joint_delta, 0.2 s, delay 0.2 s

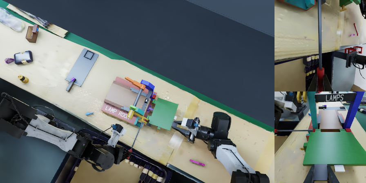R joints 22 104 42 7 -65 -50, 253 -115 72, -12 94 -33, 99 11 -4, 22. L joints -90 88 35 7 -18 -93, 56 15 56, 32 -66 -68, 6 -70 71, 11. Camera 64 -26 1053, 24 12 -96, 45 -89 0

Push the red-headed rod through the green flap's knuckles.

R524498454627547568478 L500500500500500500489
